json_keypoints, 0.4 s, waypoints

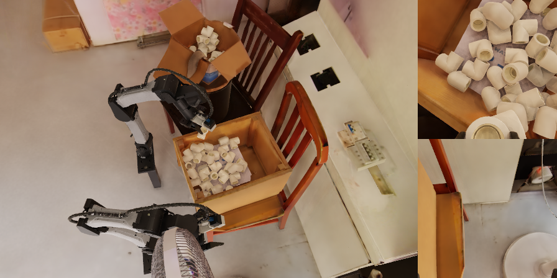R 269 -280 308, 85 -3 -53, -4 -100 0, 93. L 283 114 334, 44 -26 -86, -74 -65 -18, 32. Camera 194 -527 1348, 9 50 -86, 99 -17 0
{"right": {"points": [167.8, -275.8, 372.0, 271.3, -223.3, 307.8, 267.1, -336.4, 308.2]}, "left": {"points": [230.0, 145.3, 437.3, 263.5, 97.6, 329.3, 301.6, 131.2, 338.6]}}

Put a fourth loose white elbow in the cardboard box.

{"right": {"points": [167.7, -275.8, 372.1, 271.3, -223.2, 308.0, 267.1, -336.4, 308.4]}, "left": {"points": [194.6, 228.5, 499.5, 276.7, 200.2, 413.4, 286.4, 245.5, 420.5]}}
